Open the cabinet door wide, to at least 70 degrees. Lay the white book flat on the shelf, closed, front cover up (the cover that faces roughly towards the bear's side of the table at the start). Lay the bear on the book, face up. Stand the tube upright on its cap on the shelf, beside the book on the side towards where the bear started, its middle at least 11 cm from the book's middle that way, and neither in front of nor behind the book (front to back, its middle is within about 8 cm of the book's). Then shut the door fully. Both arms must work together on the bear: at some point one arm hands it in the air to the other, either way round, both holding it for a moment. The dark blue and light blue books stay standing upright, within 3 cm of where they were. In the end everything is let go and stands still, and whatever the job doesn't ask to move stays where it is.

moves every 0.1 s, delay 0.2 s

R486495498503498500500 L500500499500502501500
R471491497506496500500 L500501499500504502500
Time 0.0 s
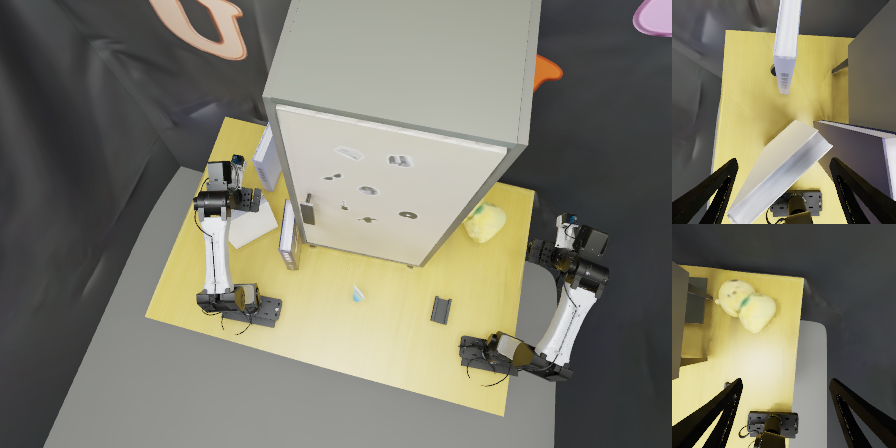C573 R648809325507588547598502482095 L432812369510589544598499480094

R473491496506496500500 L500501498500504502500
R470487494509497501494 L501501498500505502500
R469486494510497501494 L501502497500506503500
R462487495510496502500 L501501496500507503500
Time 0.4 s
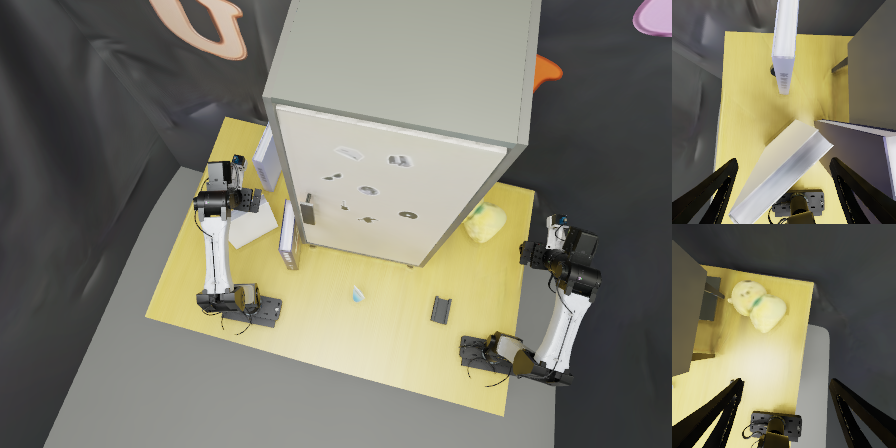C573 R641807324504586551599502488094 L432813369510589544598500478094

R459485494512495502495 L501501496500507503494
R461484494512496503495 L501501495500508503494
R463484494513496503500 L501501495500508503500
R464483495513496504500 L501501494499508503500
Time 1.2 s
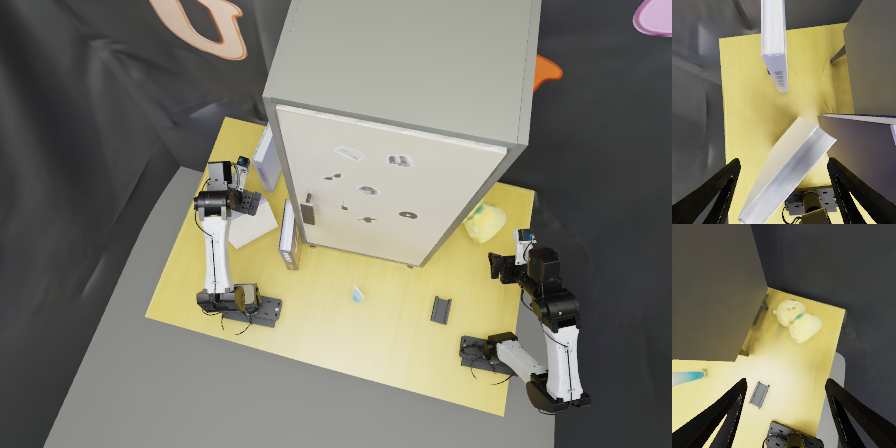C573 R613799319487573568599507511085 L432813369510590543594506466089

R467480496515497507500 L502501492499508503500
R467479496515497507500 L502501491499508503500
R467477496516497508500 L502501491499508503500
R467477496515497508500 L502501490499508502500
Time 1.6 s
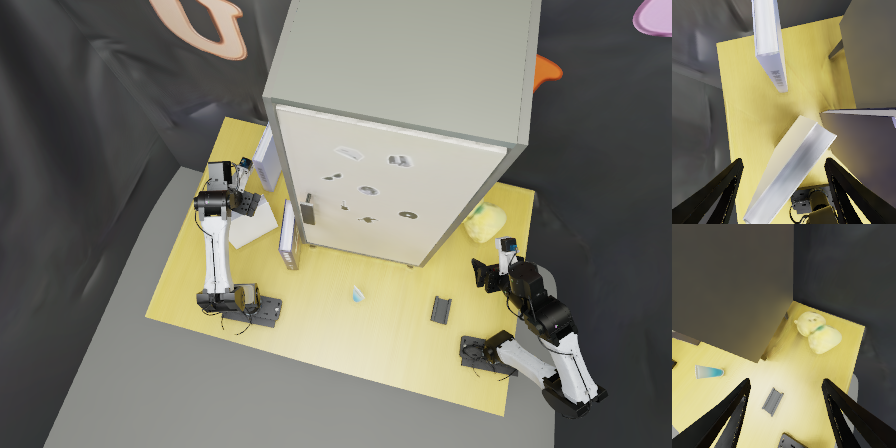C573 R599796315475563573597510524078 L432814369510590542591509460084

R467477495515498509492 L502501490499508503495
R467476495515498509492 L503502490499508502495
R467477494515498509500 L503501491499508502500
R467476494515499510500 L503501491498508502500
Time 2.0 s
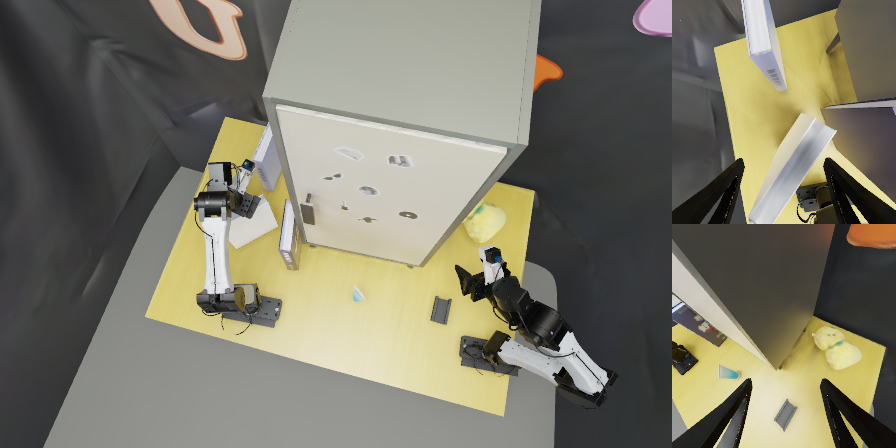C573 R585791311463552577592511537073 L432814368510590542588512454081

R467476493514500510500 L503501491498509502500
R465476494513500510493 L503501491498509502495
R464476494513501510493 L503501492499509502495
R463479495512501509500 L503501492499508502500
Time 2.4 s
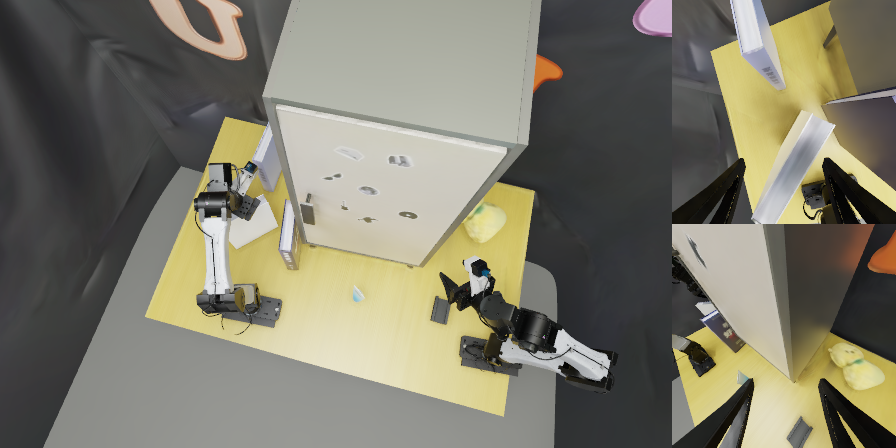C573 R571785305452538579587512547068 L432815367510591540584514448077

R463479496512500509500 L503501492499508502500
R463478498511500509500 L503502492499508502500
R462476502512500509493 L503502491498509502495
R459476504512500508493 L503502491498509502495
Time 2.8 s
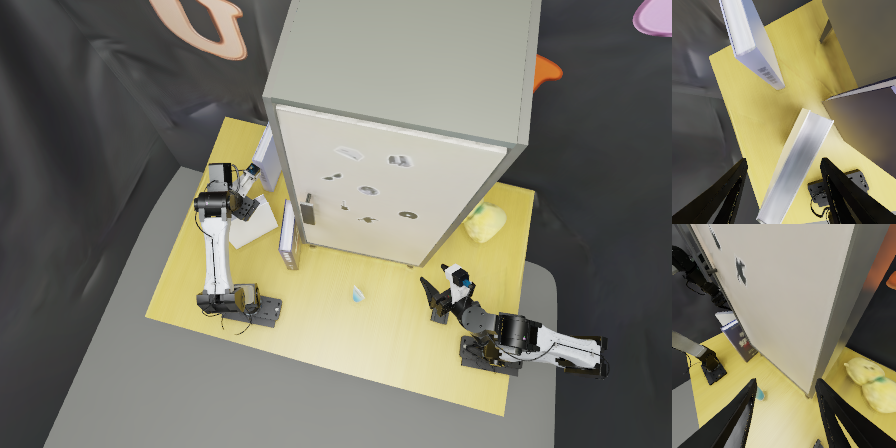C573 R557783303447528580585511552065 L432815367510591540580517442075

R458477505511500507500 L503501491498508502500
R458478505511499507500 L503501492499508502500
R459474506511499509500 L503502492499508502500
R461470507512498510500 L503502492499509502500
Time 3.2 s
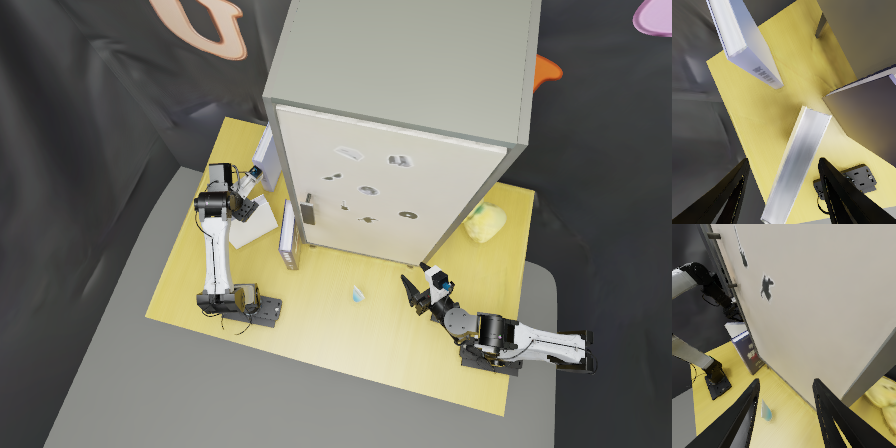C573 R545781304445521581584509554058 L432815366510592539576518437071

R460467508512498511492 L503502491499509502494
R459466509512497511492 L503501491499509502495
R459467510512496512500 L503501491498508502500
R459468511513496512500 L503501491498508502500
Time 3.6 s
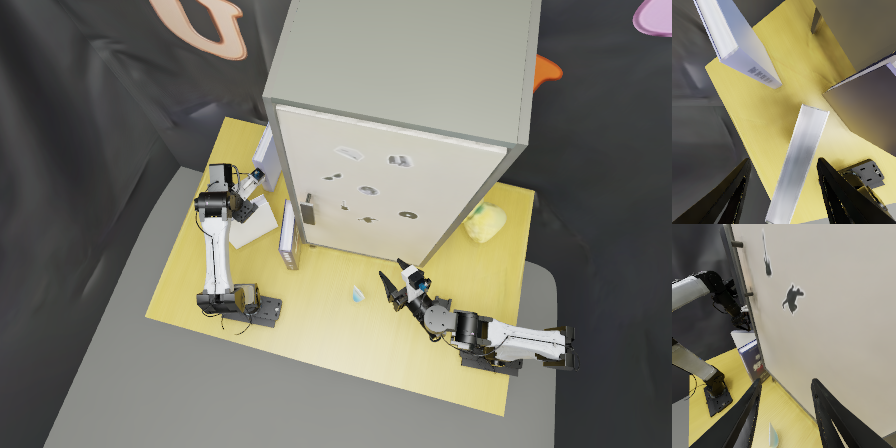C573 R529779307442510581582507557051 L432816365510592538570521432066

R460469512513496511500 L503502491498508502500
R459468511513495511500 L503502491498508502500
R460468513514495512492 L503502491498509503494
R461468514515495512492 L503503491498509503494
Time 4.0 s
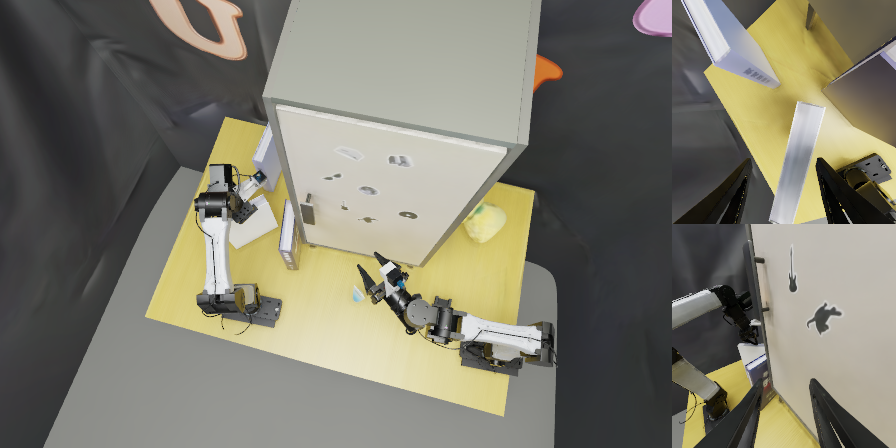C573 R515776311439499580579505561051 L432816365510592537565522427066

R462470515516495512495 L503503491498509503500
R466470515516495512500 L502503492498508503500
R472470513515496512500 L501502492498507502500
R478470512514496511500 L501502493498506502500
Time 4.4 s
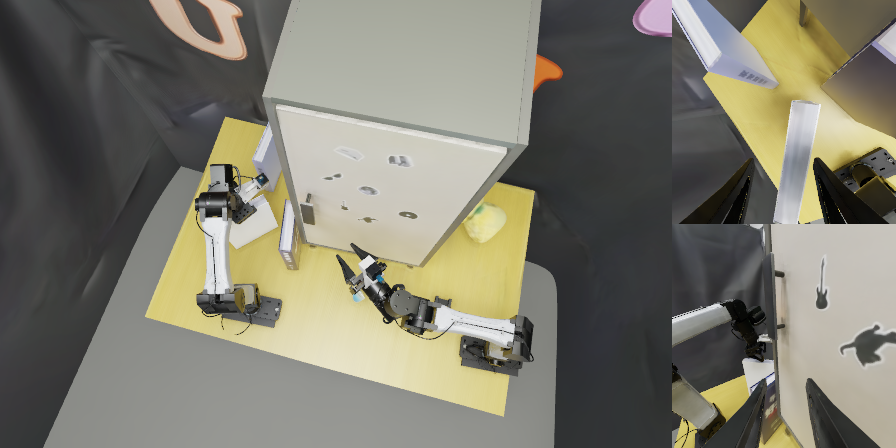C573 R502773317437486576577503564044 L433817365510593536559524423061

R483471509513496510500 L501502493498505502500
R487474507511497509500 L501503493498504501500
R490478504509497507500 L501503493498504501500
R492482503508498506495 L501503493498503501500
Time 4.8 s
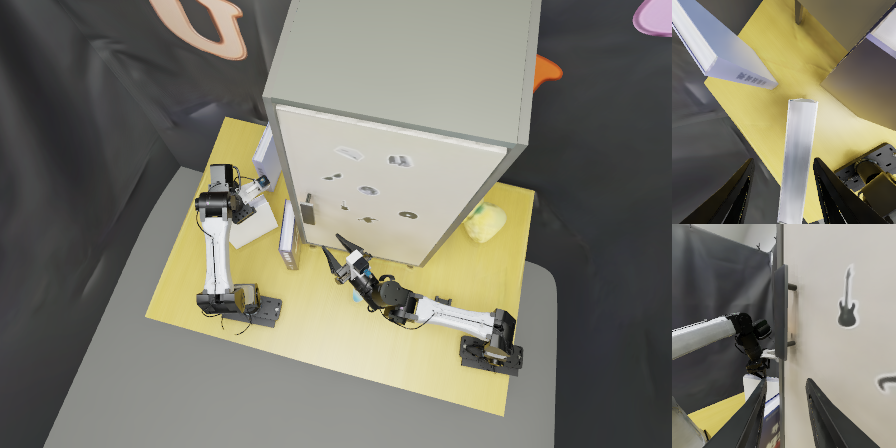C573 R495770321436475573575502566044 L432817365510593536555525421061

R493484504507498505495 L501501494498503501500
R494485505507499505500 L501501494498503500500
R494487506506499504500 L501501495
R494488506506499504500 L501501496
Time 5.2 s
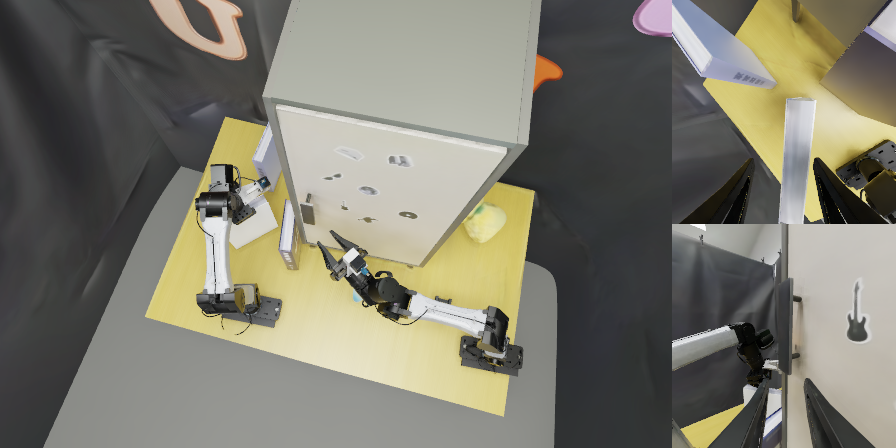C573 R492767323436467569573501568039 L432818364510593535553525419061

R494489505506499503500 L501500497500501500500
R496490503505499503500
R498492501504499502500
R500492500503499502500
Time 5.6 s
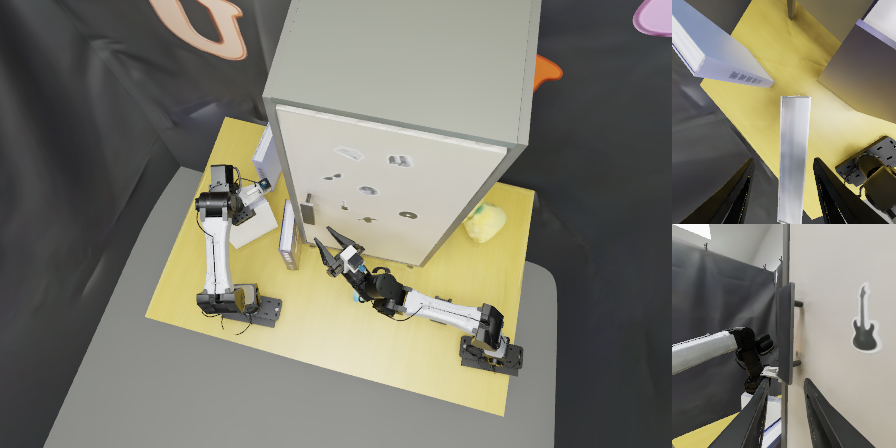C573 R490765324436463568573500568039 L432818363510593534551525418061

R500492500502500502500
R500493501
R500494501
R500498501
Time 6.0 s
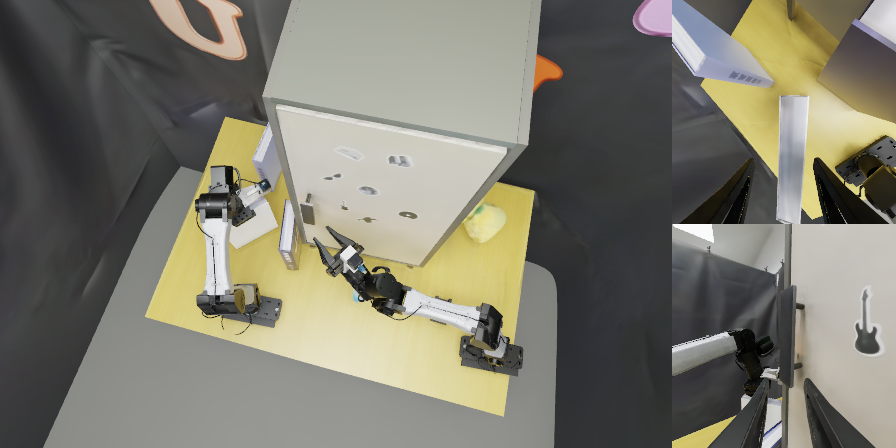C573 R490764324436462567573500569039 L432818363510593534551525418061

hold
R499501501
hold
hold
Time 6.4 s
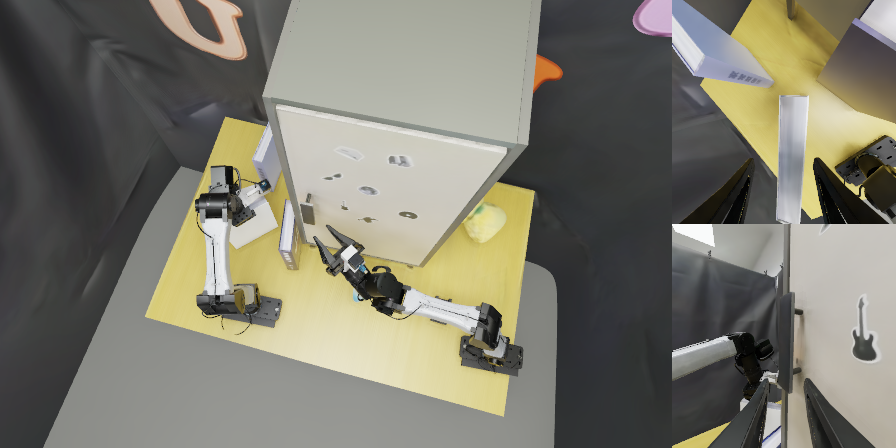C573 R490763324437461567573500569039 L432818363510593534551525418061

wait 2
R496494503 L502504501498501500500
R492489507 L504508502497501500500
R484483515 L505522501491501500500
R477483521 L504535501485501500500
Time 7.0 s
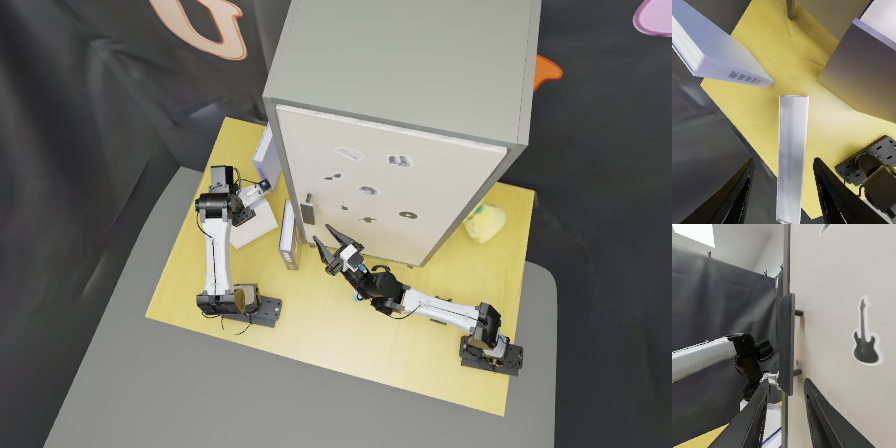C573 R490760325438459567573501569039 L433818362510594534551524417061

R478494518498499496500 L502531502487500500500
R477505516497499494500 L500534502485500501500
R476511514496498492500 L500536501484499502500
R481510509497498494500 L500529501487499502500
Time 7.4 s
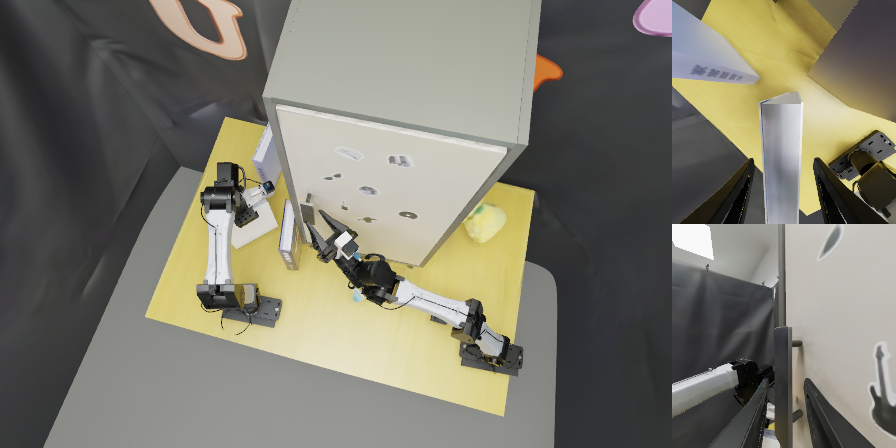C573 R485752331440456566574501568039 L434828362510597520550513414061

R485513500496497494500 L499525501488499502500
R488515491496495494500 L498518500491499502500
R490511476496491496500 L497512499493499502500
R493509466496488497500 L497509498494499502500
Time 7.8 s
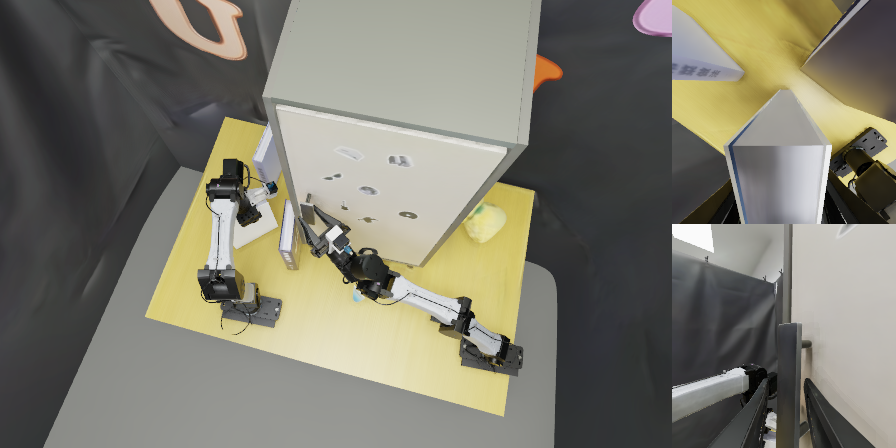C573 R482752333438458566573499568039 L434835363511599509549503413061

R498501452497484498500 L497505498496499502500
R505485440498481502500 L498504498497499502500
R508479434499479503500 L497503498497499503460
R511479434499479504500 L497503498497499503460
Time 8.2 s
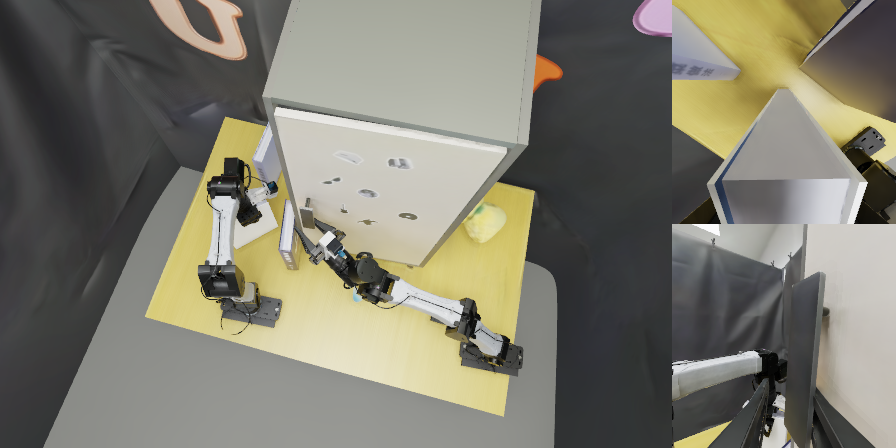C573 R478760327429467562566496575039 L434837363511599507549501413061

R514479435499479504500 L498503498497499502460
R518480437499479504500 L498503498497500502470
R520480439498479504500 L498503498497500502470
R523481441498479504500 L498503498497500502470
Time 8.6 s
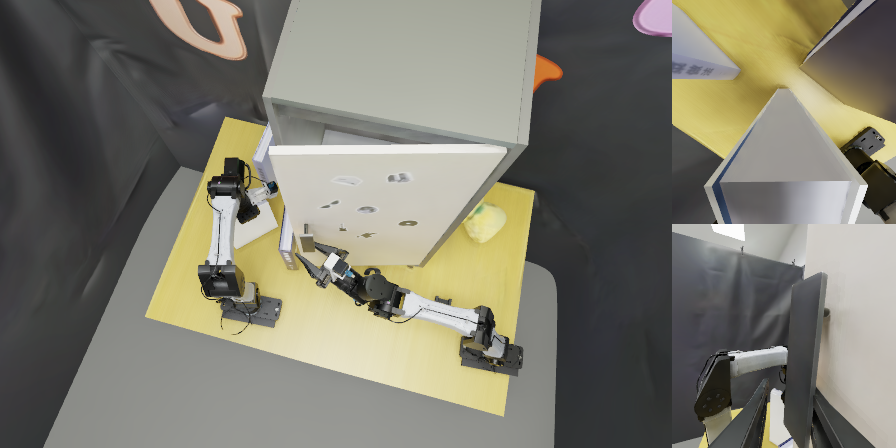C573 R479760312419469550554497584039 L434837363510599506550501413031

R524482442498480504500 L498503498
R525484444498480503500 L498503498
R527485444498480503500 L497499498500496500490
R529487445498480502500 L496495498502492500490
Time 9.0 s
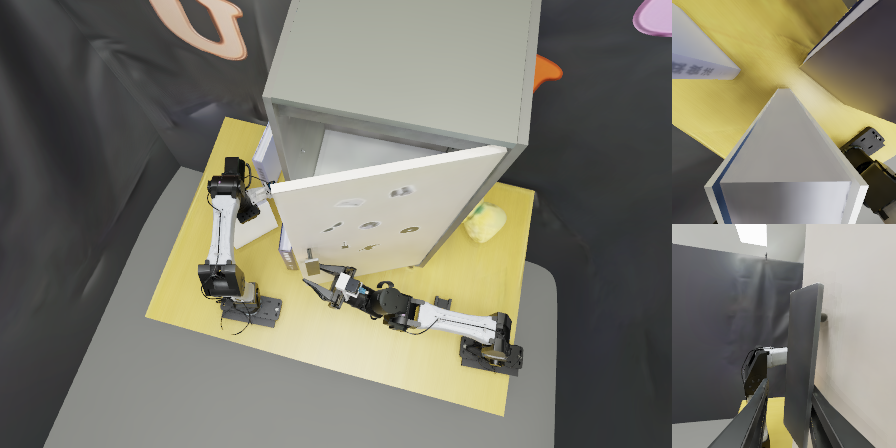C573 R484759295411471534536498593039 L434837363510599506550500413031

R532488446498480502500 L495488499506486498490
R533488447498480501500 L494482499510482497490
R535490448498479501500 L492476500514479496490
R536492450498479500500 L491470501517476495490
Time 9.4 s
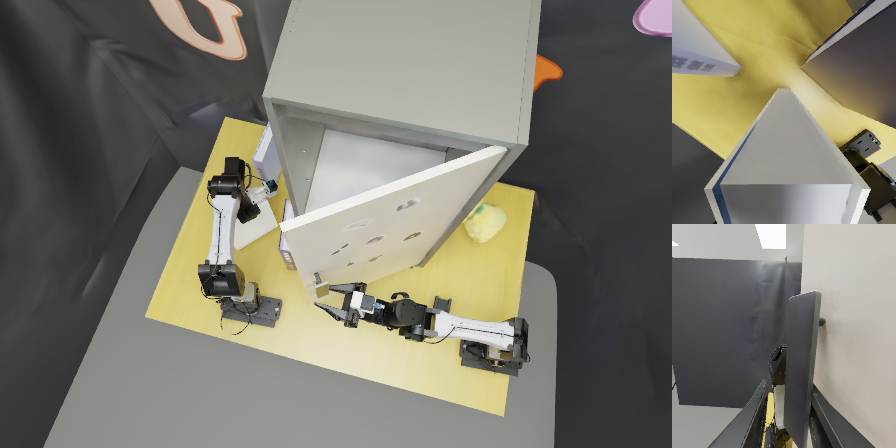C573 R491757282406471519520498598039 L434837363510599507557500418031

R538496451498479499500 L491465503519476494490
R539497453498480499500 L492464506521476494490
R540498454498480498500 L492465509522476493490
R541498456498480498500 L492465511522476492490
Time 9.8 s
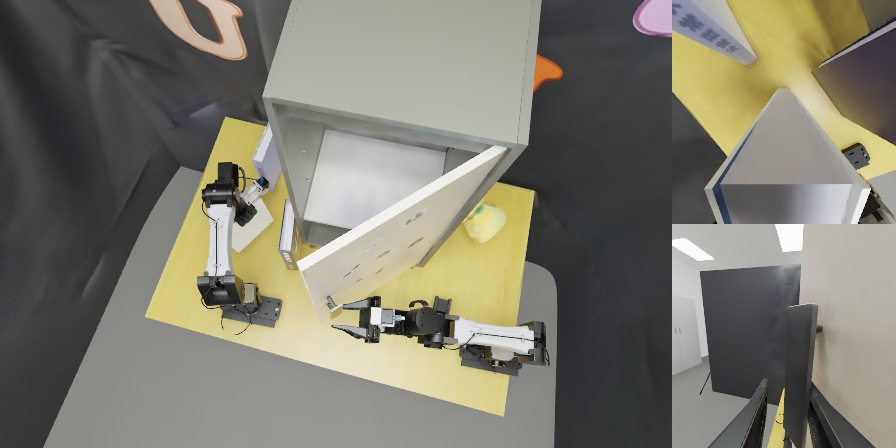C573 R500756270404472502502499600039 L431832361509598517575505433031

R543499458499480498500 L491464513523476492490
R544500459499479497500 L491463514524477491490
R546501461499479497500 L491462516525477491490
R547502463499479497500 L490460517526477491490
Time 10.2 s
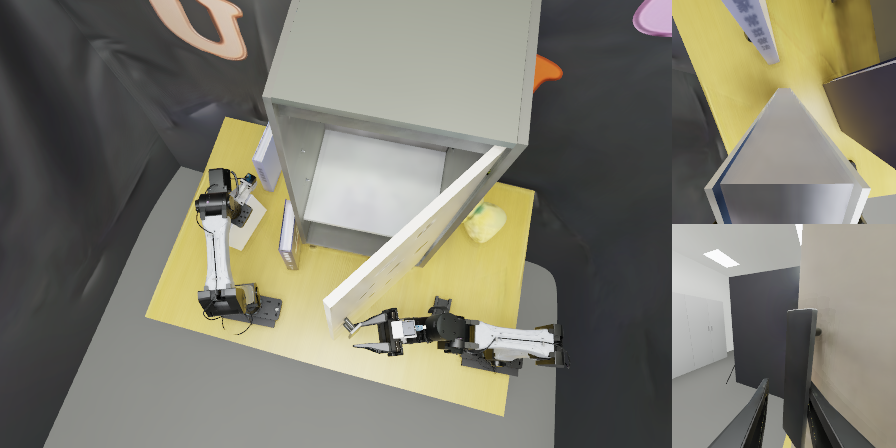C573 R512755259405474486486498599039 L427828361507596528589507454031

R548504465499479496500 L490459518527478491490
R548504466499479496500 L490457519528478491490
R549504469499479496500 L489456520529478491490
R549505471499479496500 L489454521529479492490
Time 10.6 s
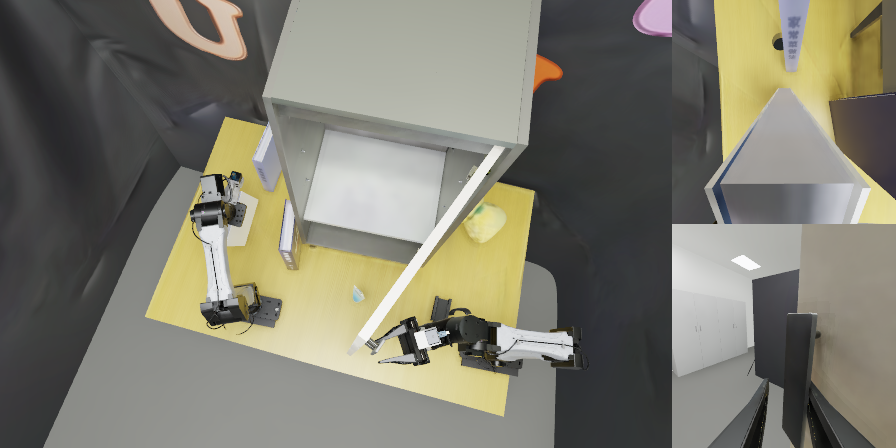C573 R524754251408476470469499595039 L423824361504592539597505478031

R537506478499484496500 L492458521527485494490
R534507480499485496500 L493457521527487495490
R530508484499486496500 L492457521527488496490
R529511486499487495500 L492456520527489496490
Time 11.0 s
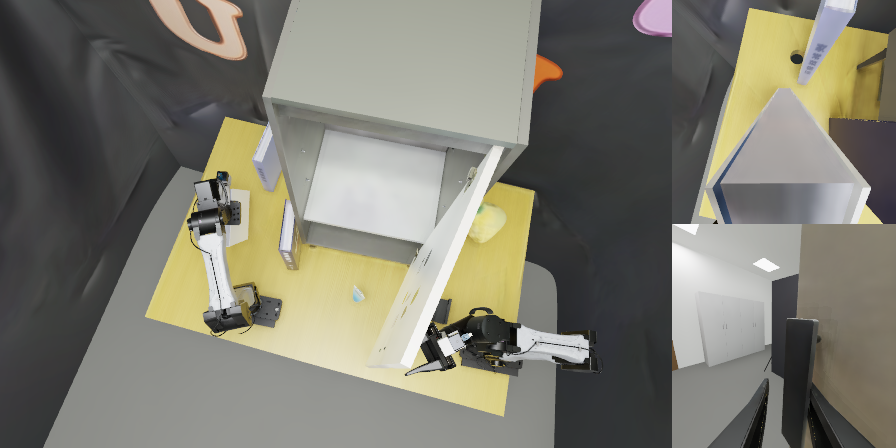C573 R535753246413476457456498590039 L421821362501589546600500496031

R523510488499489495500 L493456520527491498490
R520510490499491495500 L493454520528492498490
R518510491498492495500 L493454521528492498490
R517511492498493495500 L492453521528492499490
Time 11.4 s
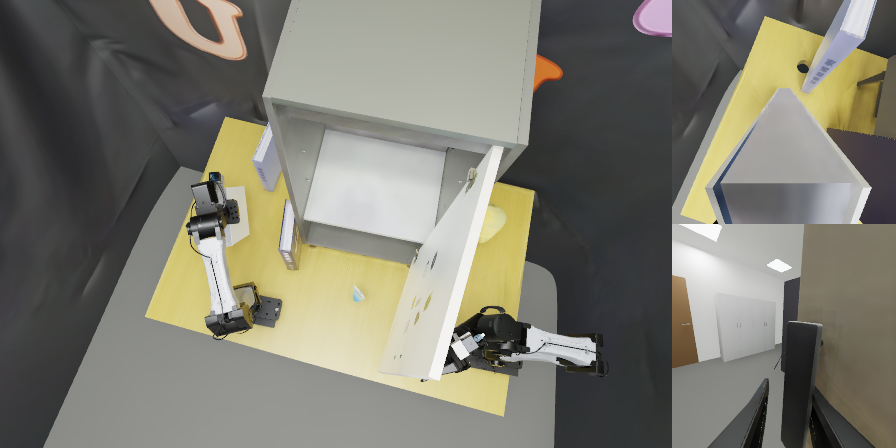C573 R543753242418477447447497585039 L419819362499586551599496509031

R515511493498494495500 L493452521528493499490
R513510494498494495500 L494452521527494500490
R509510495498495496500 L493451520528494500490
R506510496498497496500 L493450520528493500490
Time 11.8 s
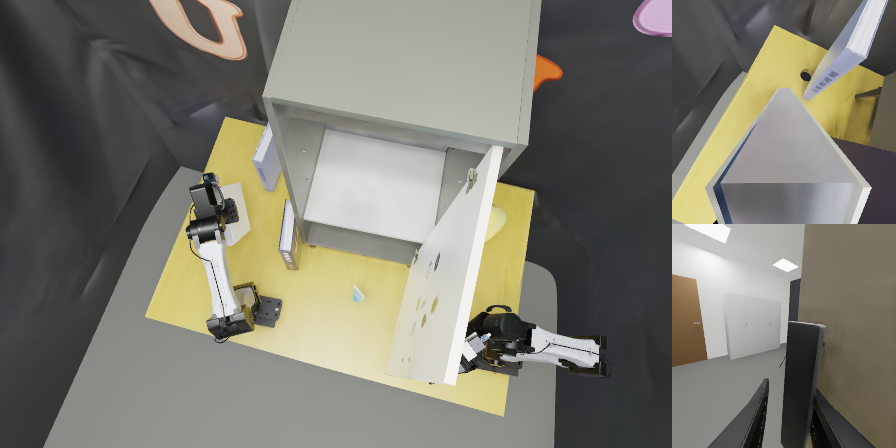C573 R546753241420478444443497582039 L418818362497584555598492517031

R504510496498498496500 L492450520528493501490
R504508497498499497500 L493451519527496502490
R503508498498499497500 L494453519526498503490
R503508499498499497500 L494454519525499504490
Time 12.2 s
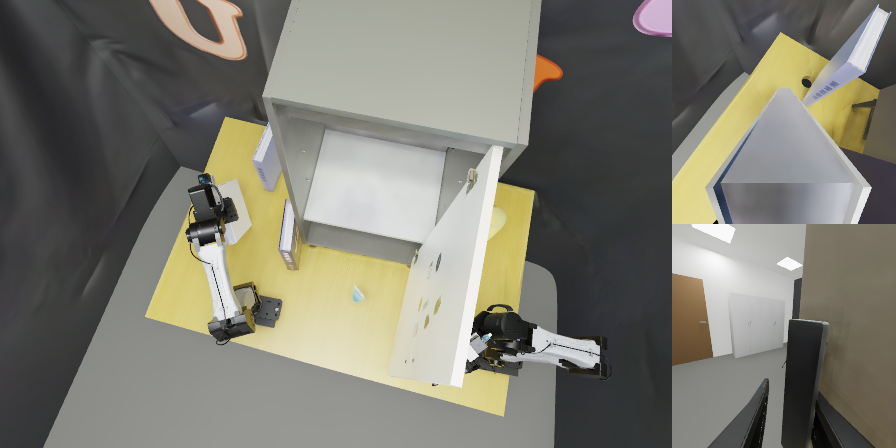C573 R547753241422479442441497581039 L417816363496581558596488524031

R503506499498500497500 L496454519524500504490
R502504499 L496454519524501505490
R501502500 L496454519524501505490
R499502501 L496456519523501505490
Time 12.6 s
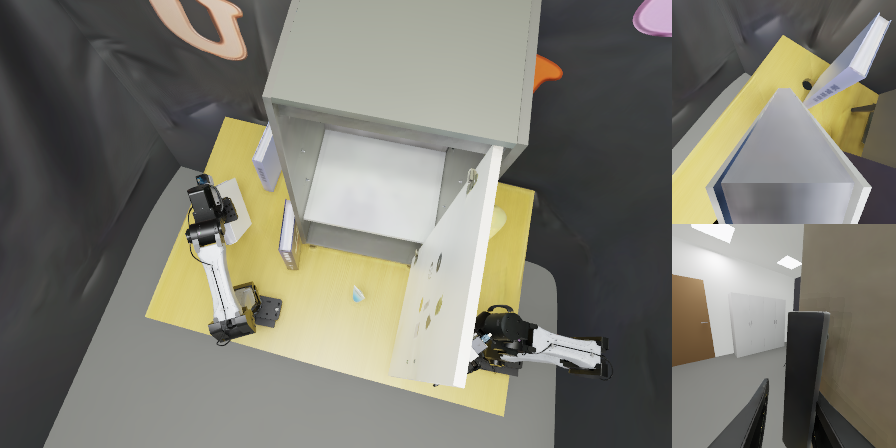C573 R548755240422480441440499580039 L417816363495581559596486526031

R498502501 L497461520520501504490
R498501501 L497468520516502504490
R498501501 L496474519513501503490
L496479516511501503490
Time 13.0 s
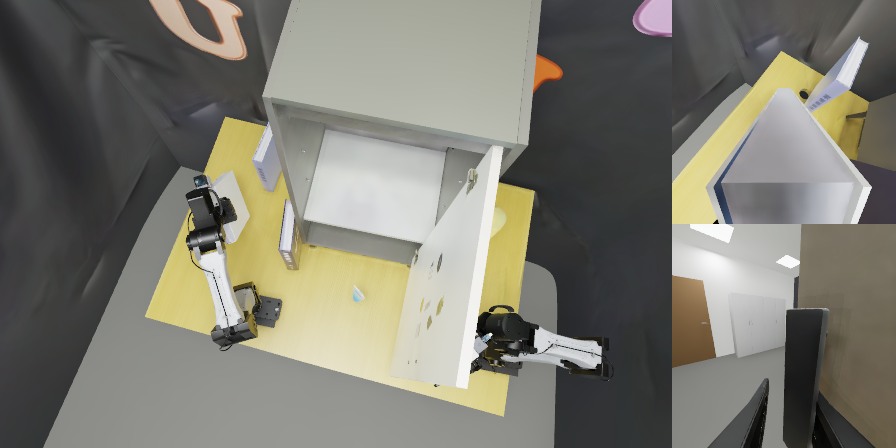C573 R549755240421480441440501580039 L417810363494574567596485524031

L496485513509500503490
L497489510506500502490
L498493507504500502490
L499496504
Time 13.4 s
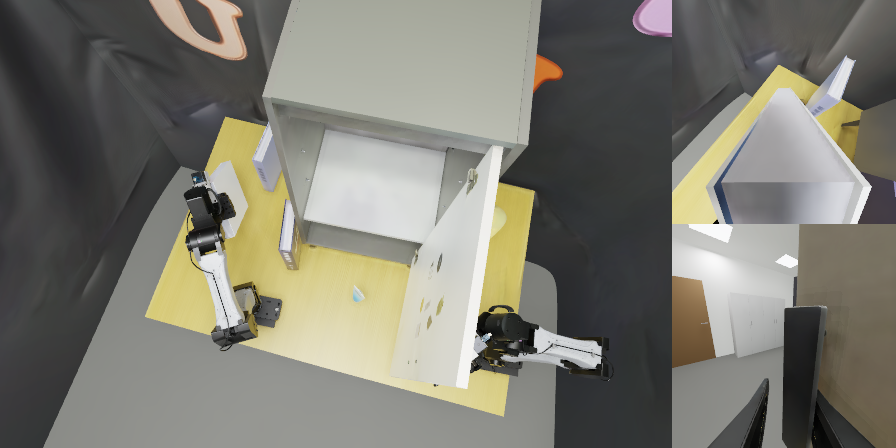C573 R548755240421480442441501581039 L416806366494568573596485523031

L499499502
hold
hold
hold
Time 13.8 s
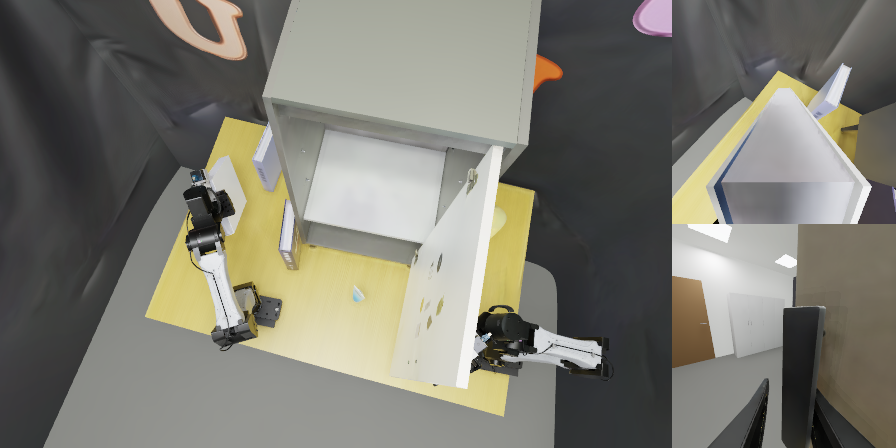C573 R548755241421480442441501581039 L416805367493566574596485523031

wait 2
R512502508 L496498500503495496490
R524505517500499501500 L492495500506490492490
R524503515 L493495500506491492490
R530500513501497501500 L492494499509489490490
R533500510501495501500 L493494498510488488490
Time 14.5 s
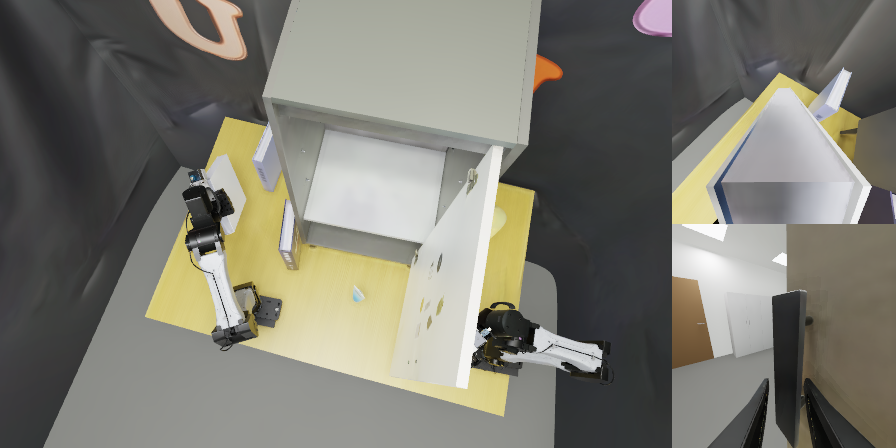C573 R551758247418481446445503583039 L414803368491564576594481527031

R533509518501500497500 L493494498512486485490
R532514517500502495500 L493492499514486484490
R528518515500505492500 L494490500516486484490
R522523516499509489500 L494488501517486484490
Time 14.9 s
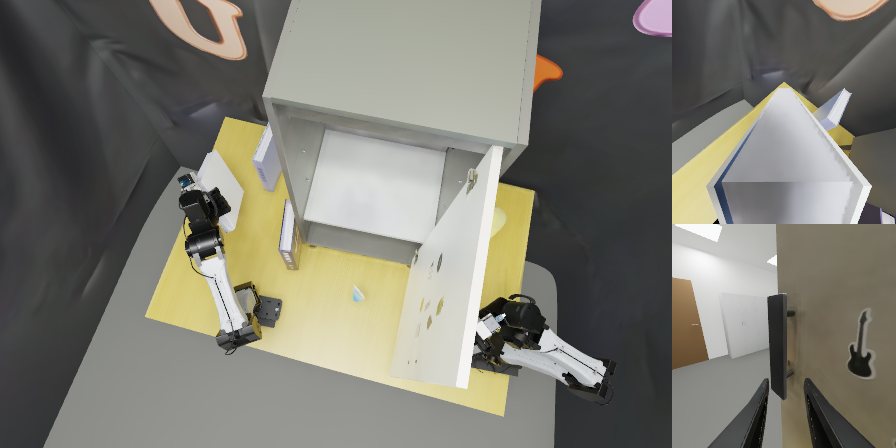C573 R558760253417481448447503585039 L411801367487559580589471536031

R515527520497512486500 L495485501518487485490
R509533525495514484500 L494483501519488485490
R505536530494515484500 L494481500521489485490
R505534530494515485500 L496480500522490486490
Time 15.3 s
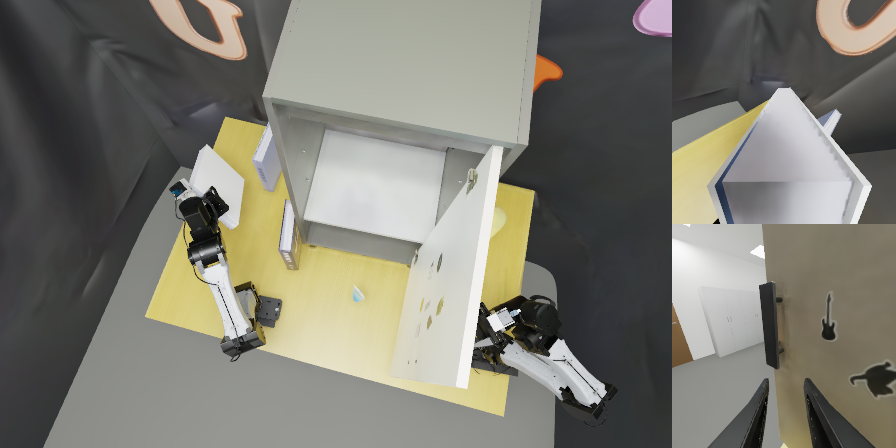C573 R565765260409487460459507591039 L410799367484550585578454542031

R506531529496514486500 L500477499524492486490
R507528529497514487500 L503475499525494487490
R506527530497513487500 L505472499527496487490
R505528532497513487500 L506470499528497488490
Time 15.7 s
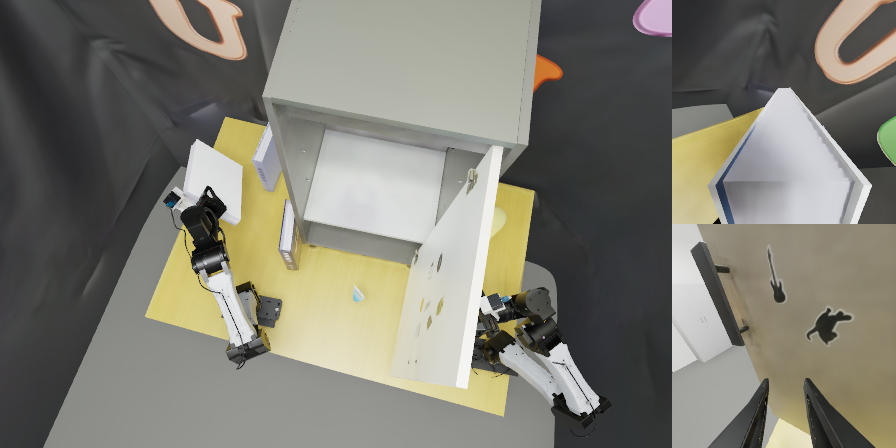C573 R566776271402499478479519596039 L409796366480538590567438541031

R506528533497513487500 L508469498528499489490
R508527533498513487500 L511467497529500489490
R510525533499512487500 L513465495530502490490
R511524532500511487500 L513464494531503491490
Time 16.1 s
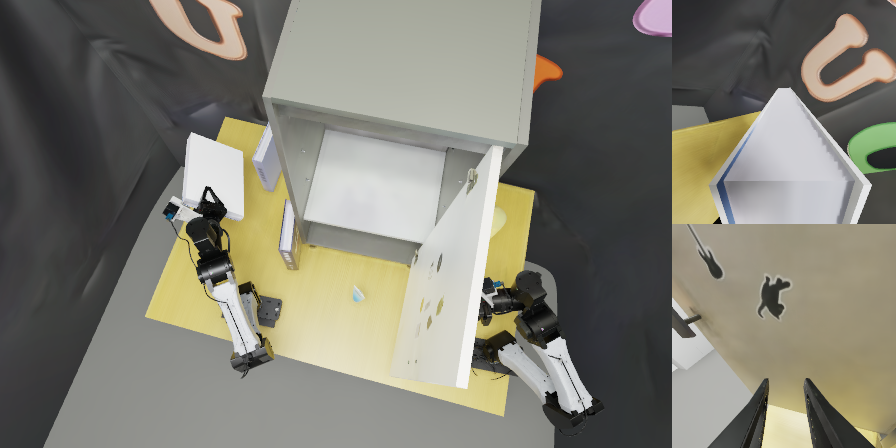C573 R567786285401514496500528596039 L411792364479519596557422528031

R510517523501508490500 L508467494526501493490
R511517522500507490500 L508465493527502493490
R512516525500507490500 L509464492528502493490
R511510521502506492500 L506469492525501494490
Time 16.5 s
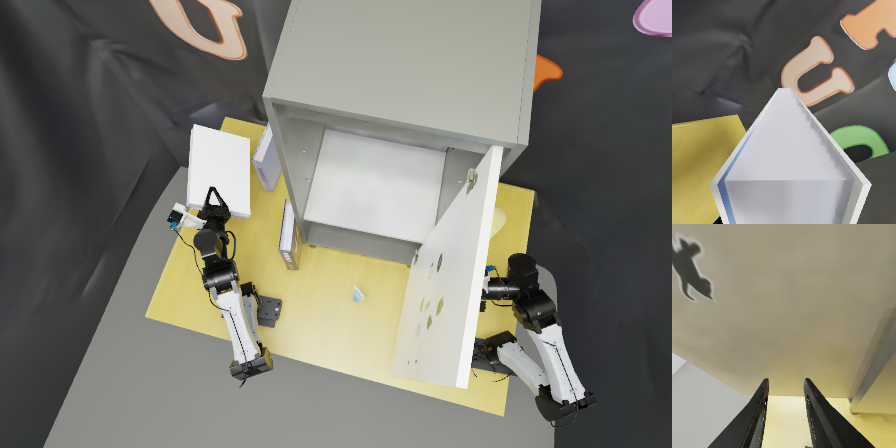C573 R569794295403525505513531594039 L415787363484503599551415511031

R512512523501506491500 L507467489526502493490
R514514525501506489500 L506464487528502492490
R513509521501505491500 L504467487526501493490
R514512523501505491540 L505466485527501493490
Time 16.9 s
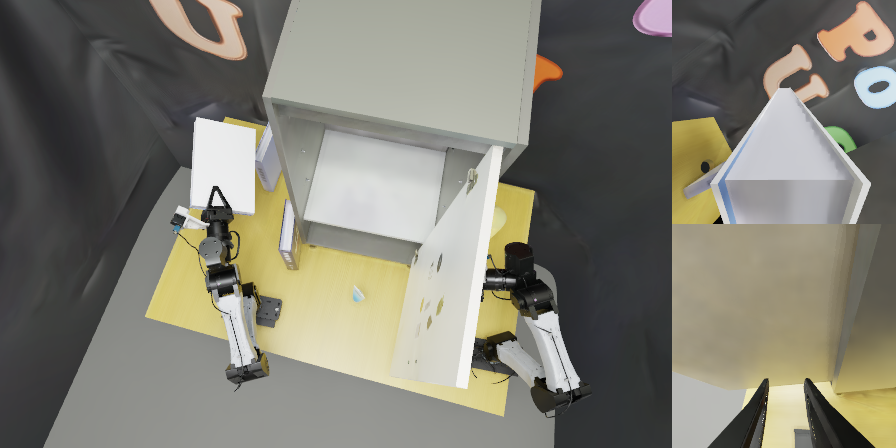C573 R573801305408537513526532591039 L419782362488485598546411492031

R515513523500505490540 L505465482528501492490
R518514529500505489537 L505464479530502491490
R519515532499505488516 L504464477531502489490
R520517531499505488509 L502464474531502488490
